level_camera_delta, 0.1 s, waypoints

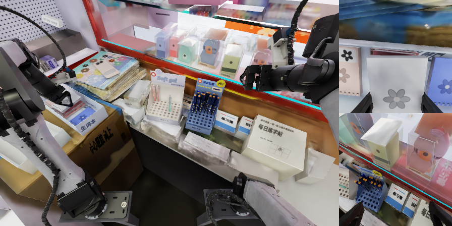R 270 258 365, -1 58 82, 100 0 2, 93. L -443 434 436, 8 98 19, 89 2 -46, 65. Camera 454, 1 76 65, 100 -1 0

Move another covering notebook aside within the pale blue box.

R500500500500500500501 L492516505499510499495
